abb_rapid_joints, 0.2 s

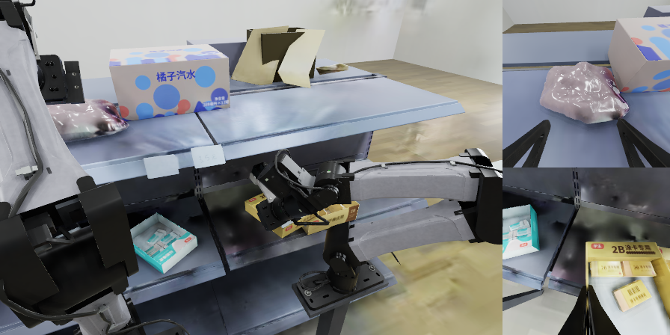R joints 49 36 23 -36 26 24, 185 -116 110, 70 16 -69, 26 -97 3, 4. L joints 17 65 102 -69 16 11, 271 268 433, 85 0 -52, -2 -100 -2, 92. Camera -312 118 583, 79 -32 -52, -37 -93 0
T_ROB_R: MoveAbsJ [49.3,36.1,23.3,-36.4,25.6,24.5], vmax, fine, tool0;
T_ROB_R: g_MoveTo 3.8;
T_ROB_L: MoveAbsJ [17.2,65.1,102.4,-69.5,15.6,10.6], vmax, fine, tool0;
T_ROB_L: g_MoveTo 92.0;

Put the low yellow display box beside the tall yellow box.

T_ROB_R: MoveAbsJ [54.9,49.1,24.5,-18.9,36.3,31.5], vmax, fine, tool0;
T_ROB_R: g_MoveTo 1.8;
